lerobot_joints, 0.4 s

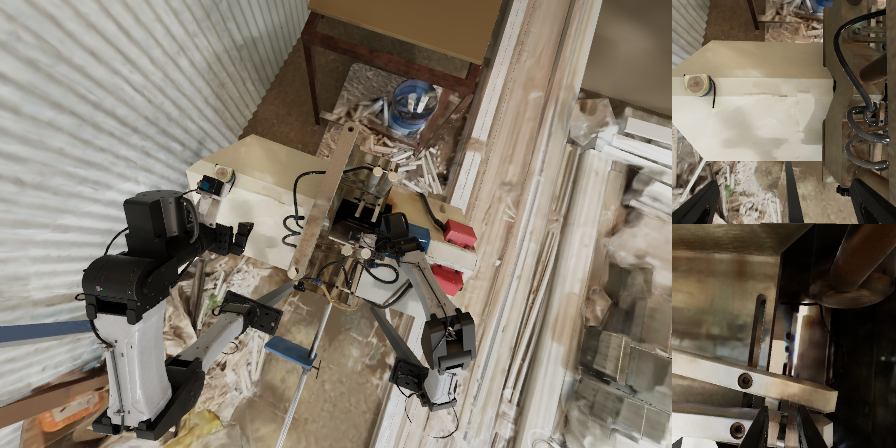R joints 33 138 97 -39 -30 -60, 359 22 -34, -14 51 -85, 99 12 -9, 21. L joints 13 76 97 -83 6 10, 276 358 303, 48 1 -88, 3 -100 0, 95. Camera 287 102 834, 12 5 -99, 35 -94 0
{"right_j1.pos": 32.7, "right_j2.pos": 137.7, "right_j3.pos": 97.2, "right_j4.pos": -39.1, "right_j5.pos": -30.3, "right_j6.pos": -60.3, "right_grip.pos": 23, "left_j1.pos": 13.5, "left_j2.pos": 76.3, "left_j3.pos": 97.0, "left_j4.pos": -82.8, "left_j5.pos": 5.9, "left_j6.pos": 10.3, "left_grip.pos": 100}

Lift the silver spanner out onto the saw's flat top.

{"right_j1.pos": 32.7, "right_j2.pos": 137.7, "right_j3.pos": 97.1, "right_j4.pos": -39.0, "right_j5.pos": -30.4, "right_j6.pos": -60.3, "right_grip.pos": 22, "left_j1.pos": 13.5, "left_j2.pos": 76.3, "left_j3.pos": 97.0, "left_j4.pos": -82.8, "left_j5.pos": 5.9, "left_j6.pos": 10.3, "left_grip.pos": 100}
